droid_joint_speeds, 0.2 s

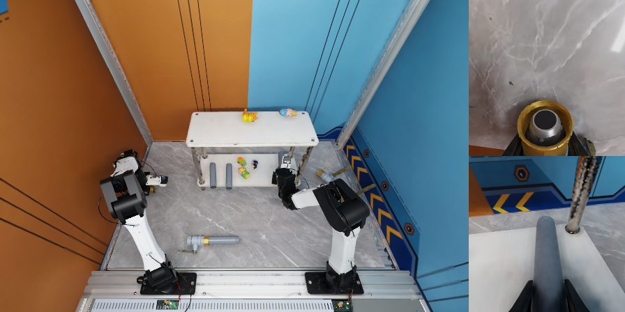R joints 25 113 49 40 31 13, 475 -178 83, 93 -14 -35, -15 -99 0, 34. L joints 26 128 99 -57 -1 107, 397 497 21, 5 5 -100, -99 -15 -6, 40. Camera -124 53 893, 65 1 -76, 0 -100 -1

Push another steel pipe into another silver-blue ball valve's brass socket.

[0.04, -0.17, -0.05, -0.02, 0.07, 0.02, 1.00, -0.15, -0.56, -0.40, -0.03, 0.05, -0.11, 1.00]
